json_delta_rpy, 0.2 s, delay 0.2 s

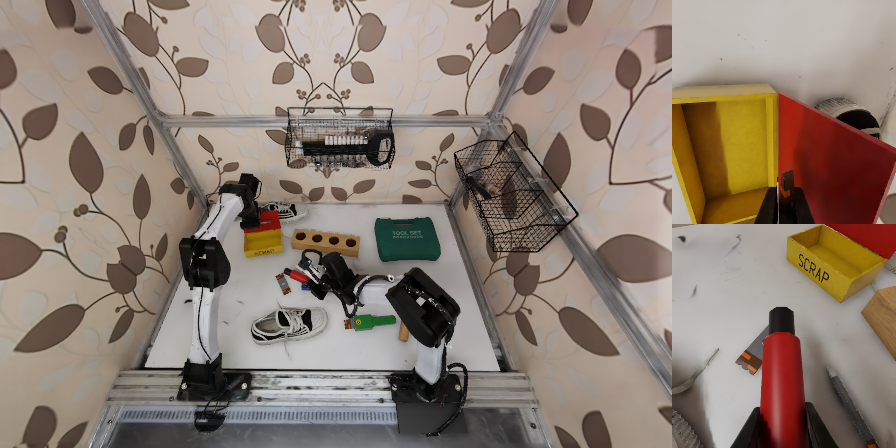R 311 56 77, 37 74 -57, 90 -44 2, 29. L 534 279 112, 29 12 -95, 94 17 30, 8. Camera -123 -57 912, 63 1 -77, 1 -100 -1

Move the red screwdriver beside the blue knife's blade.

{"right": {"grip": 0.00}, "left": {"position": {"x": -6.0, "y": -0.5, "z": -4.3}, "rotation": {"roll": -0.1, "pitch": 1.6, "yaw": -0.2}, "grip": 0.00}}
